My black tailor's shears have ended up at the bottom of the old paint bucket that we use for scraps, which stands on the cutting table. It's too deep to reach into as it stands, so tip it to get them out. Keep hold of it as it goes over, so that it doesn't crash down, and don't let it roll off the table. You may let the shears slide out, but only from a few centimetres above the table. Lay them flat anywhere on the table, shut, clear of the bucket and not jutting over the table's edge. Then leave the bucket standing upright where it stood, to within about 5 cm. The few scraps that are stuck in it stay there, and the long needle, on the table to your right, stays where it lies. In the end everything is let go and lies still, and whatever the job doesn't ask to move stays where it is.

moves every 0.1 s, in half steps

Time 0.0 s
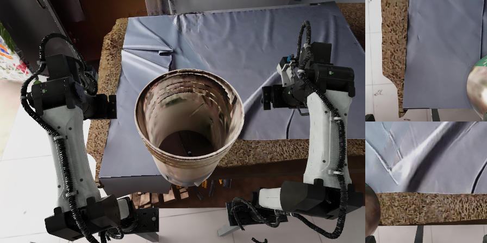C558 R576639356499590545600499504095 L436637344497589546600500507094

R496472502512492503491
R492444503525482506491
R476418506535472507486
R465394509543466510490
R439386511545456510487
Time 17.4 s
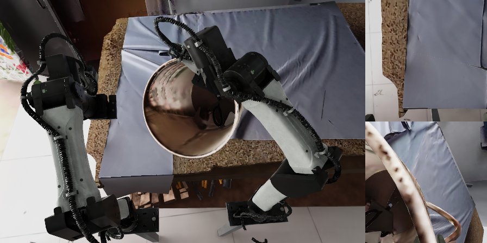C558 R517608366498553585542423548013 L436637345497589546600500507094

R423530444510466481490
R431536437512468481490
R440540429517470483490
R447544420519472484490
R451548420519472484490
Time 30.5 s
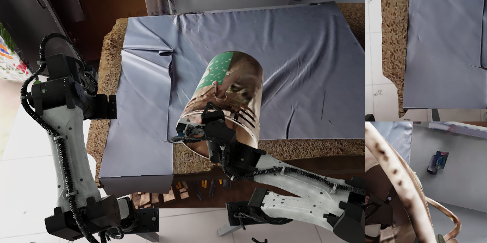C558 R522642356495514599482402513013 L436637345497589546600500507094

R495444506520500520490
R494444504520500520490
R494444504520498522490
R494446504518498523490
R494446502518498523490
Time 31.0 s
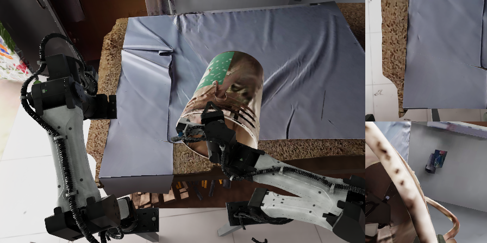C558 R522642356496512599481403511013 L436637345497589546600500507094

R494446502516498525490
R494446502516498525490
R494446502516498525490
R494448502516498525490
R494448502516498525490
R494448502516498525490
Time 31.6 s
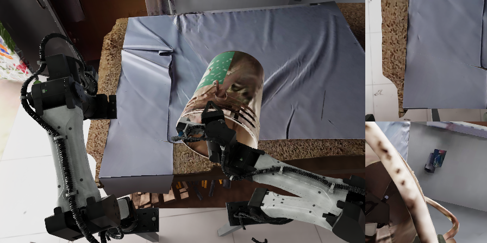C558 R523641356496512599480403511014 L436637345497589546600500507094

R492450501514498525490
R492452499514498523490
R490454499514496523490
R490456499514496523490
R490456499514496521490
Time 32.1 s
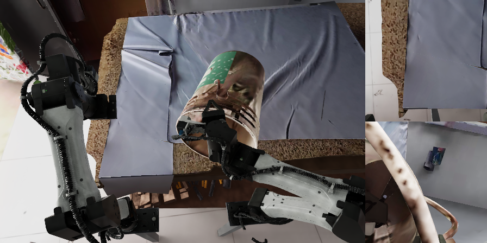C558 R523640357498510599482402510014 L436637345497589546600500507094

R488460499512494521490
R488462499512494519490
R488464499512494519490
R488464499512494519490
R490464499510494519490
R490464501510494519490
R490464501510496519490
R490464501510496519490
R490464501510496519490
R490464501510496519490
R490464501509496517490
R490464501509496517490
R490466501509496517490
R492466501509496517490
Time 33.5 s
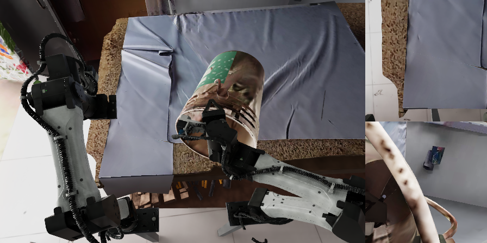C558 R523640357498510599483402509014 L436637345497589546600500507094

R494466500509498517490
R496468500509498515490
R498472500509500513490
R500476500509502511490
R504476500509502511490
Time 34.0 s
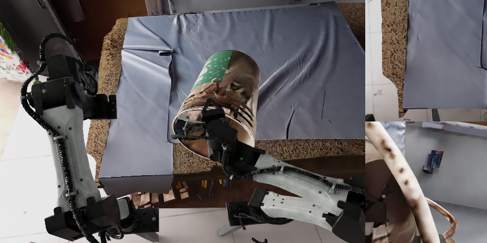C558 R522639357495510599485401509014 L436637345497589546600500507094

R504476500509504511490
R504478500509504511490
R503466514512502521490
R502456526517502531490
R501450540519502535490
R498446552519500541490
R495446561519498539490
R491448563521496538490
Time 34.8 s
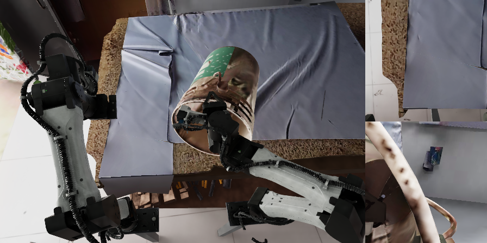C558 R524637364497508600493401508015 L436637345497589546600500507094

R489450563521492538490
R489452563523490538490
R489454561523488538490
R489456561523488538490
R487458561521486536490
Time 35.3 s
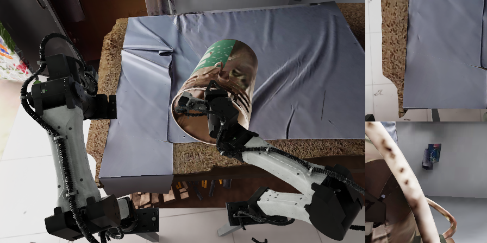C558 R525636375499506600499400506015 L436637345497589546600500507094

R487462561521486536490
R487466563519486535490
R485468563519486533490
R485470563519486533490
R483474562517486533490
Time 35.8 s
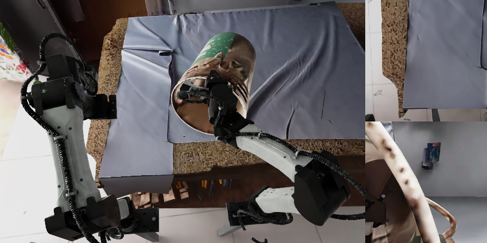C558 R526636386499505600503400505015 L436637345497589546600500507094

R483476562517486533490
R481478564517484531490
R481482566514484529490
R481486566514484529490
R481488564512484527490
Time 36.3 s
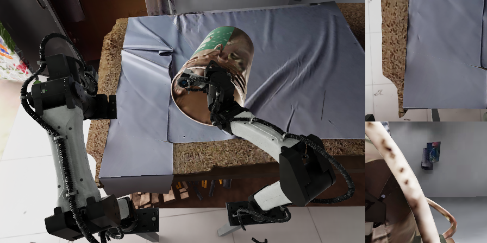C558 R526636398500504600505400504015 L436637345497589546600500507094

R481490562512482525490
R481492564510482525490
R483494564510482525490
R483496566510482523490
R483498564508482523490
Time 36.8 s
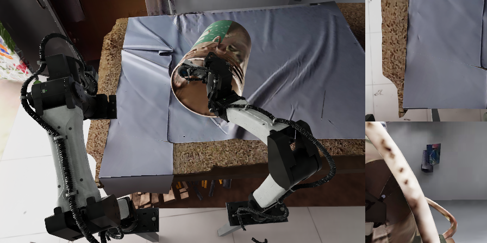C558 R526636409499504600505400504014 L436637345497589546600500507094

R485498565508484523490
R487498565506484524490
R489500565506484524490
R491504565506484524490
R491506565506486524490
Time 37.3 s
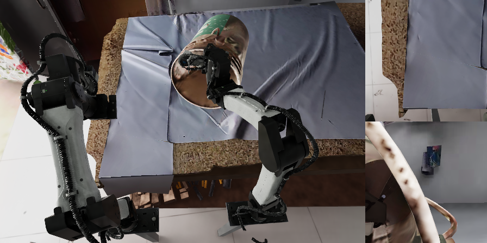C558 R526635421498505600506400505014 L436637345497589546600500507094

R491508565504486522490
R493510565504486522490
R497512564502486522490
R499514564502488522490
R501516566502488522490
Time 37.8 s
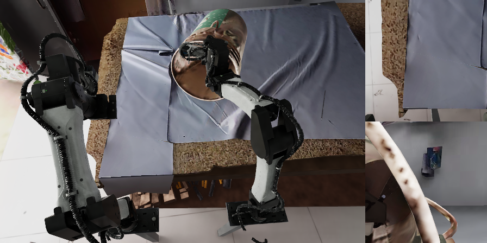C558 R526635432497505600506400506014 L436637345497589546600500507094

R501520566500488522490
R504522568500488522490
R504508568506490524490
R503494566512492525490
R498504552512492523490
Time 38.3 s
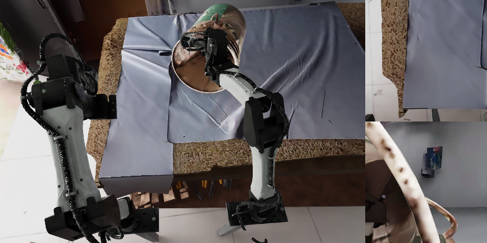C558 R527635443497505600507400505014 L436637345497589546600500507094

R493512539510490521490
R494512525510490521490
R493516517510490521490
R493520513510490521490
R491526511510490519490
R489532509510490519490
R489536507510490519490
R489536507510490519490
R493536507510490519490
